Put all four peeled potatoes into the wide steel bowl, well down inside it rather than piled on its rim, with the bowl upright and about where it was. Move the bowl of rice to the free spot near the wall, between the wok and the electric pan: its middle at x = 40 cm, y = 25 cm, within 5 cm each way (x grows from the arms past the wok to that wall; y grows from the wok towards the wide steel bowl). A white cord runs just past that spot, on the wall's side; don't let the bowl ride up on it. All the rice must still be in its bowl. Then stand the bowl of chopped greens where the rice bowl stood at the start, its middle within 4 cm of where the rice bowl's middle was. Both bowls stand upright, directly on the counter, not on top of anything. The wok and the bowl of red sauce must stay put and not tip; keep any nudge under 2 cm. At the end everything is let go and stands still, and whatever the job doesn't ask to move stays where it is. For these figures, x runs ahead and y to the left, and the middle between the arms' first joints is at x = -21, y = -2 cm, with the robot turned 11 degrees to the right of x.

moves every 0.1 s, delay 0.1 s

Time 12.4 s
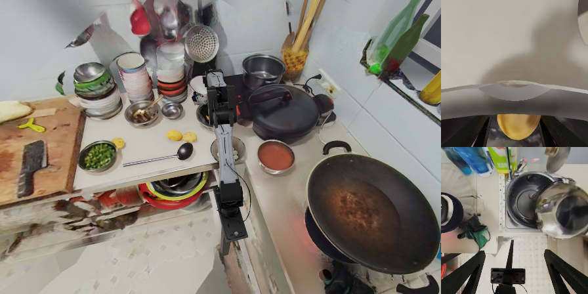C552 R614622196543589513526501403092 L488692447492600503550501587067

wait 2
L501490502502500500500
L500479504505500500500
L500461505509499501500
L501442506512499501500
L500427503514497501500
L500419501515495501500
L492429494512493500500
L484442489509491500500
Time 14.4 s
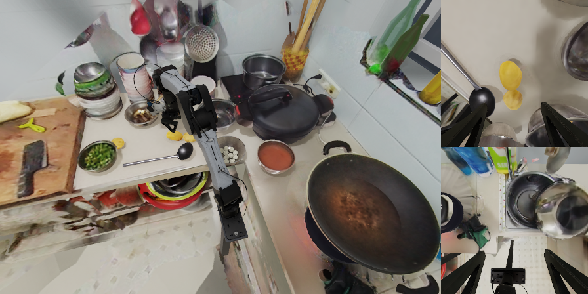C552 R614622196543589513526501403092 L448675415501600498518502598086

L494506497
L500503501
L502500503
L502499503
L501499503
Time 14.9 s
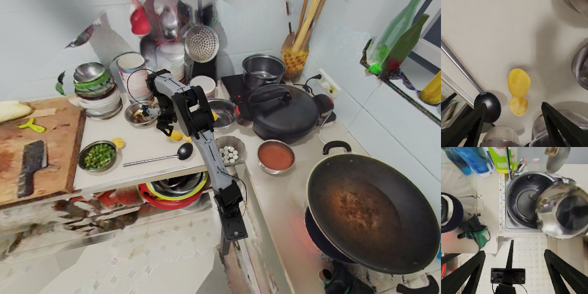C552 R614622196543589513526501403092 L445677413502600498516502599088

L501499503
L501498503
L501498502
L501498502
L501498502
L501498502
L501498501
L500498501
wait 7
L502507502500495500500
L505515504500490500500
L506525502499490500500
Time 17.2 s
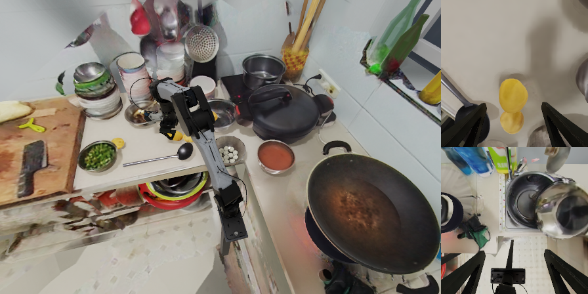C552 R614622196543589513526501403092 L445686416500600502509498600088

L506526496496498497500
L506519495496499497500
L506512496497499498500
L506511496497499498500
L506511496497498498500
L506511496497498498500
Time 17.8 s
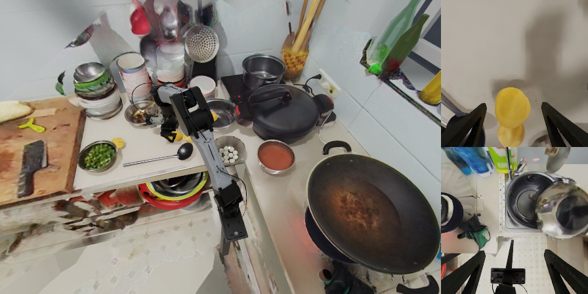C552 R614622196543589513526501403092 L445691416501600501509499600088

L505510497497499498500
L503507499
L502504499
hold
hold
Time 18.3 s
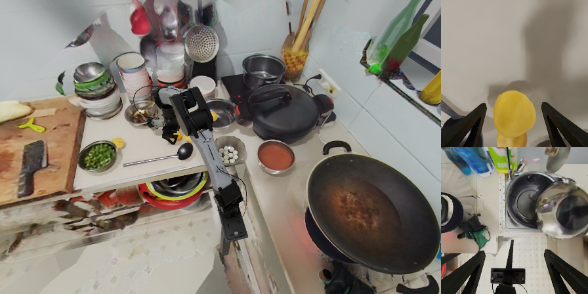C552 R614622196543589513526501403092 L446694415503600499508501600088

hold
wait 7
L499498501501500501460
L500498501501500501460
L500498500500500500461
L500498500500500500476
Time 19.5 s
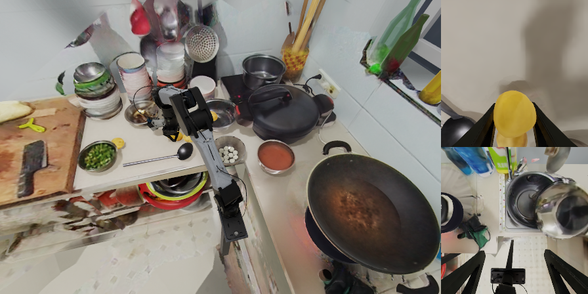C552 R614622196543589513526501403092 L446694415503600498508501600052

L499487504503500502477
L498477507505500504477
L500458510507501505490
L502438513509502507490
L504426515510504507490
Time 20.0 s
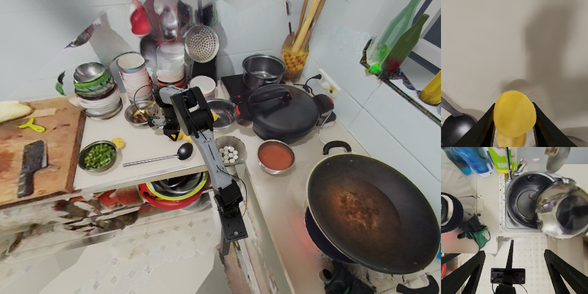C552 R614622196543589513526501403092 L448691415503600498509502600052

L505422519511506508490
L516434520509509507490
L527447519506511506490
L544462521504514505490
L554470523504515506490
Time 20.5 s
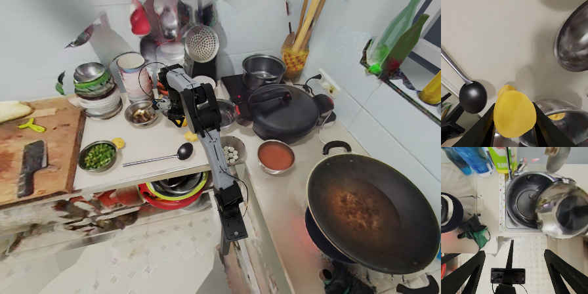C552 R614622196543589513526501403092 L457673420500600502519498598052

L560474523504516507490
L562478519502515506490
L562483516501514506490
L560486516500513506490
L555486517502511506490
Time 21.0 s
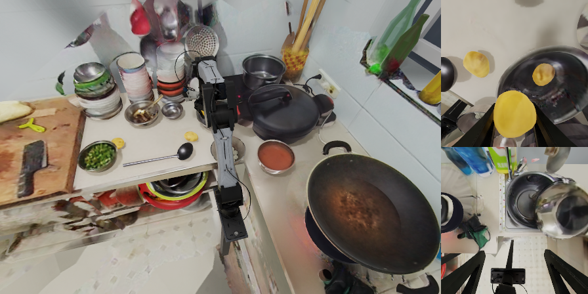C552 R614622196543589513526501403092 L487669429498600502544499590052

L549487520503510506490
L534493518502507505490
L523497515501505505490
L507498510501501504490
L497496507501499504490
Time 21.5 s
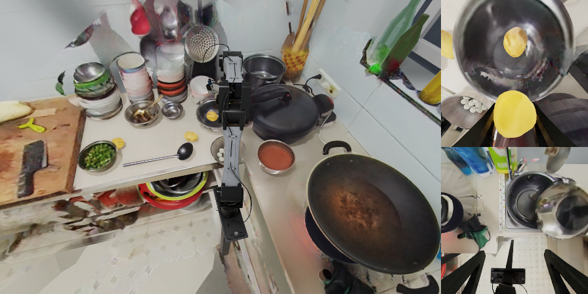C552 R614622196543589513526501403092 L508667434496600503557500582052

L495495505501499503490
L496496506502499503490
L496497506502499503490
L495497506502499503490
L496497505
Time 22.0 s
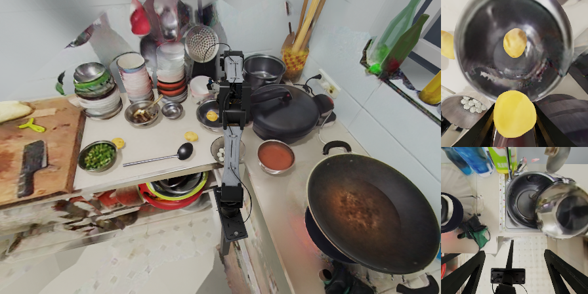C552 R614622196543589513526501403092 L508666435495600503557501582052

L497498503
L498499501
hold
hold
hold
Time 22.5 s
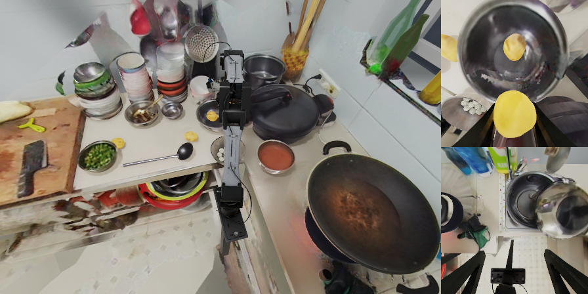C552 R614622196543589513526501403092 L507666436492600504556501583052

hold
L497510501
L494519501
L491533499
L489543494496501499490
L489544493496501499490
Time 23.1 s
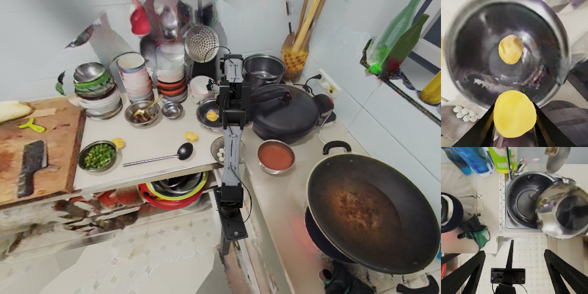C552 R614622196543589513526501403092 L507672438492599507556499583052

L489544493496501499490
L492541492496501499490
L494539492496501499490
L495533492496501499490
L495529494496501499490
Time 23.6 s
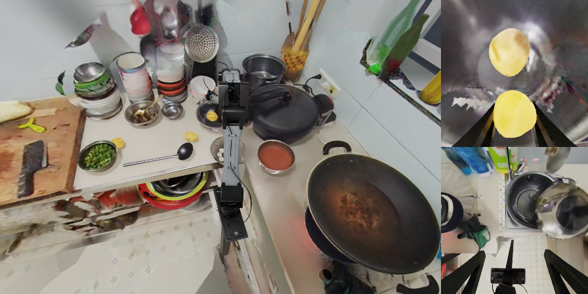C552 R614622196543589513526501403092 L505686439492599507556499583052

L495521493497501499490
L495515492497501499490
L495509491497501499490
L495508493
L495507493497501499514
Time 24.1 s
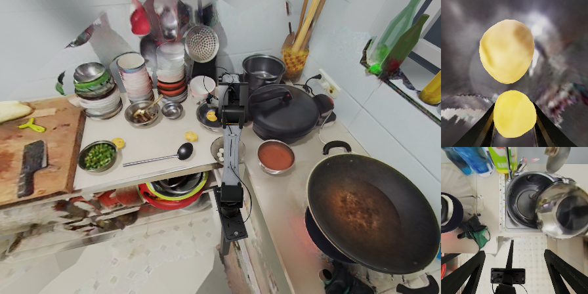C552 R614622196543589513526501403092 L505690439492600506556500583052

L495507493497501499511
L495507493498500499508
L497506494
L500503497
hold
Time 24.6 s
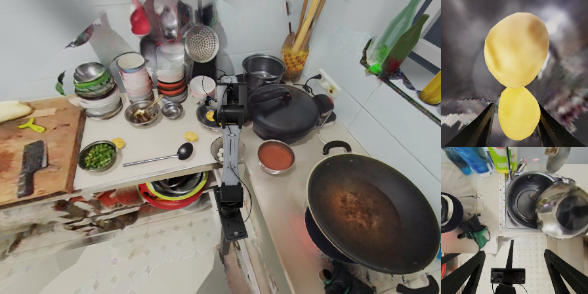C552 R614622196543589513526501403092 L503692437492600503557502582062

L502498501
L501498501
L501498501
L501498501
L500498501
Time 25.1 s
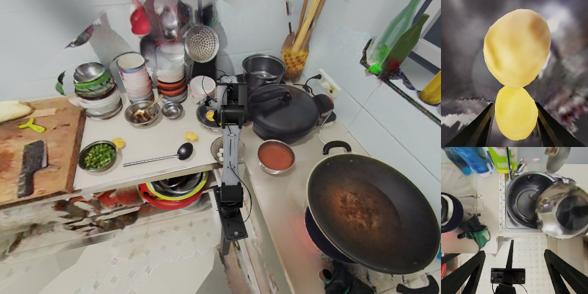C552 R614622196543589513526501403092 L504692437493600503557501582062

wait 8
L500486503503500500500
L500474505507500500500
L501454506510503501500
L501436505512506501500
L499433499510511502500
L497438496508515503500
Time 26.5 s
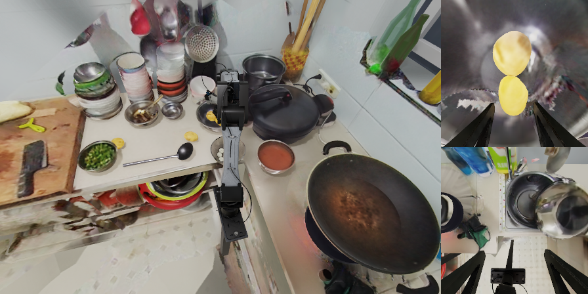C552 R614622196543589513526501403092 L504682437493599511559496581062

L484452491506521503505
L471463486505526504505
L452476474504532505510
L442489463502538506508
L439501457502544507512
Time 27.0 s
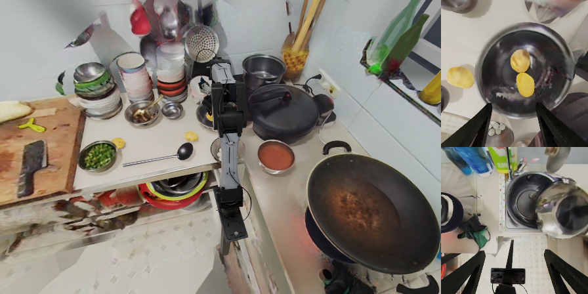C552 R614622196543589513526501403092 L491667431493598520577493563072

L442508455502549507508
L454517455502550506511
L463523458504550506508
L479523467504543504507
L490519475503536503500
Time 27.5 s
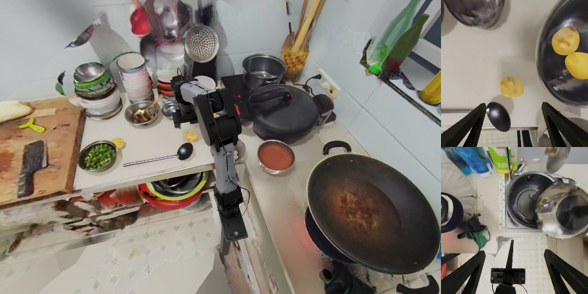C552 R614622196543589513526501403092 L466674412497597525598498521089

L501508490503525501500
L505500498503516501500
L506495503504509500500
L506495502503506500500
L505496501502504499500
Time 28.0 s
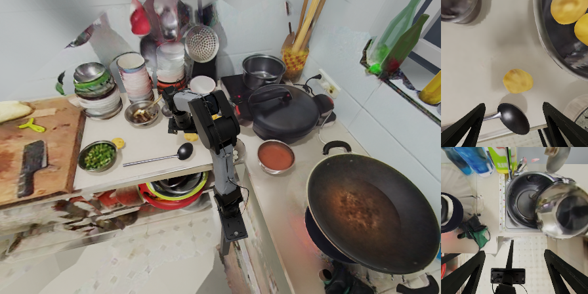C552 R614622196543589513526501403092 L463678407501596526600499497091

L504496501502502499500
L504497501
L503498500
L502499500
hold
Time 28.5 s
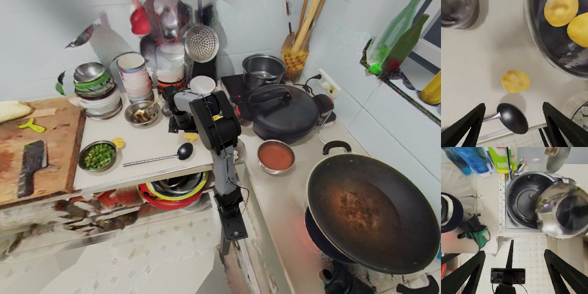C552 R614622196543589513526501403092 L464677407503596528600499495091

hold
hold
L501503500500492496500
L502505501500483492500
L503507502501477490500
L503509502501475489500
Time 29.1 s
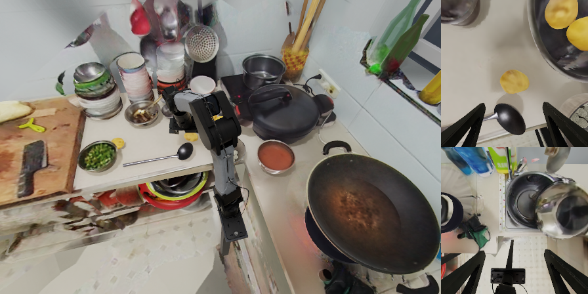C552 R614622196543589513526501403092 L465677408504596529600496501091

L503518504500481491500
L503524507499488494500
L502531508498493496500
L504538508496496496500
L505539507495497496500
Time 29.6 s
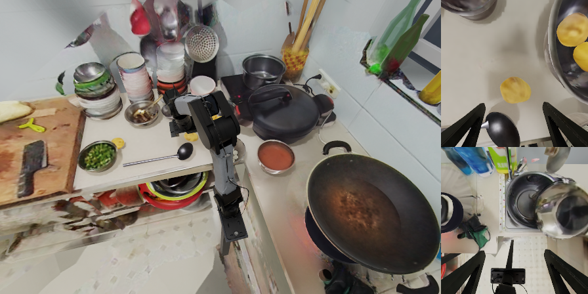C552 R614622196543589513526501403092 L464682411503594534598490518091

L506536508496498496500
L505526505496498497500
L505519501496498497500
L505513500496499498500
L505513500497499498500
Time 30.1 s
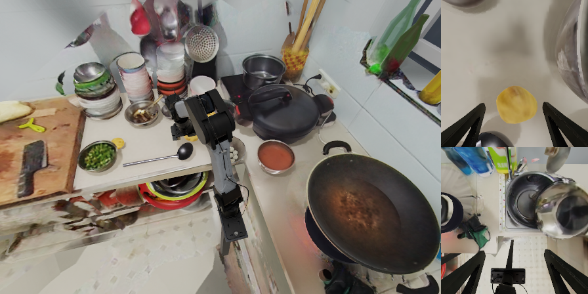C552 R614622196543589513526501403092 L464689413504594533597488520091

L505513500497499498500
L505513500497499498500
L504511499497499498500
L502507500
L500503500
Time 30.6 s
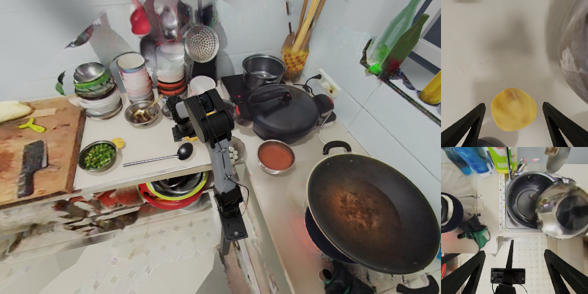C552 R614622196543589513526501403092 L466692413506595531597487521091

hold
hold
hold
L499499500500500500460
L499499500500500500460
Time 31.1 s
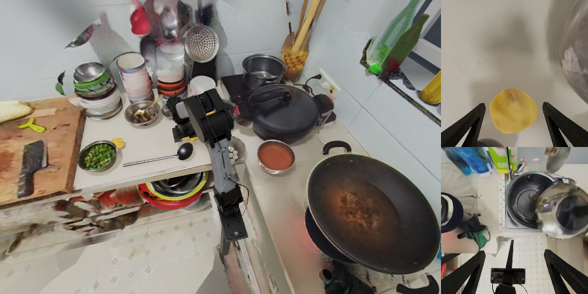C552 R614622196543589513526501403092 L466692413506595531597487521081

L499499500500500501460
L499499500500500501464
L498488502502500502464
L497478504505500504464
L497458506508502506490
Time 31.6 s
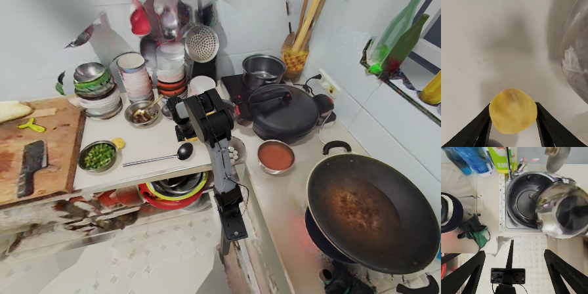C552 R614622196543589513526501403092 L466692413506595531597487521064

L498438507510504508490
L501429510510507509490
L501427515510510510490
L508438523508515510490
L516448528505519511490
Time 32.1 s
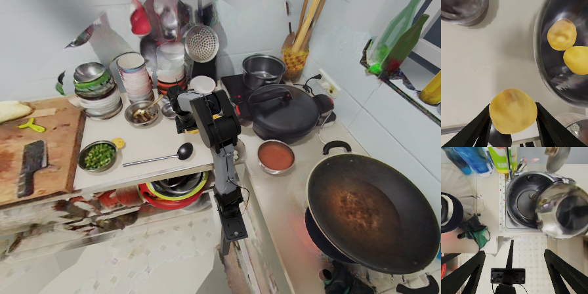C552 R614622196543589513526501403092 L468677414505594533598489516064

L528461541504524512490
L536471550504526512490
L542485554502528512490
L543492553500528512490
L539491551501527512490
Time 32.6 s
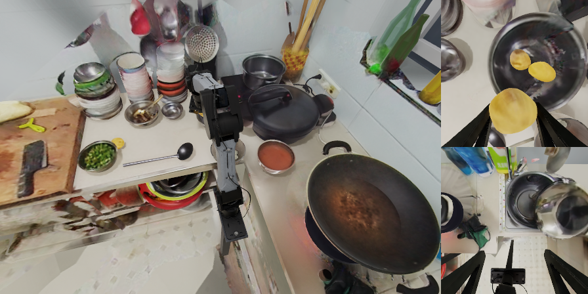C552 R614622196543589513526501403092 L484668431506594533599500483064

L535488549503525512490
L524487538504520510490
L517487529504515508490
L506488517504509506490
L499488511504505504490
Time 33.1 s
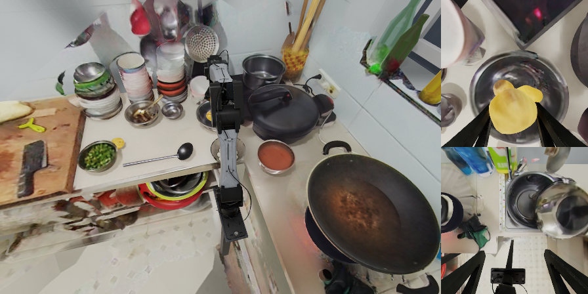C552 R614622196543589513526501403092 L499669446506595531590508457064

L496488507503503503490
L496488507503502503490
L496488506503502502490
L497489505503502502490
L497490504503501502490
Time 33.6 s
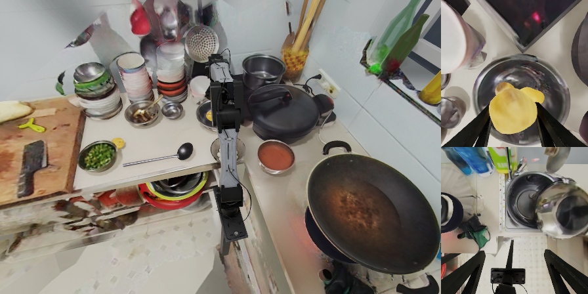C552 R614622196543589513526501403092 L499668447505595532588511454064

L498494502
L498495501
L499495501
L500496501
L500496500
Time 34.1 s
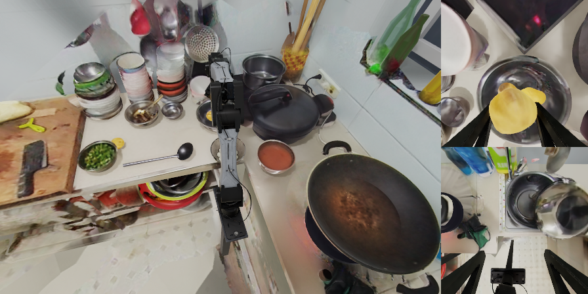C552 R614622196543589513526501403092 L498667448504594533588513454064

L500497500
L500497500
L500497500
L500497500
L500497500
L500497500
L500497500
L500497500
L500497500
L502505503
L505514506
L508529508
L512545505496500499490
L512557499493500499490
L509566496491500498490
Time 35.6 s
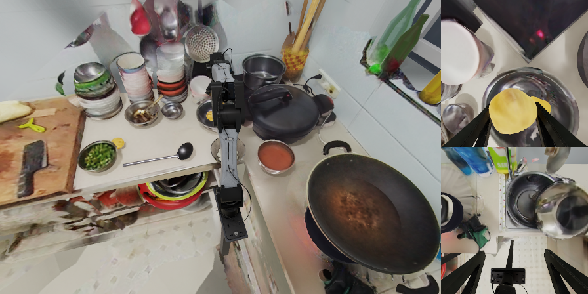C552 R614622196543589513526501403092 L500668454503591542587518454064

L505567492489499498490
L503563491489499499490
L503555491491499499490
L503550492492499499490
L504543490491499499490
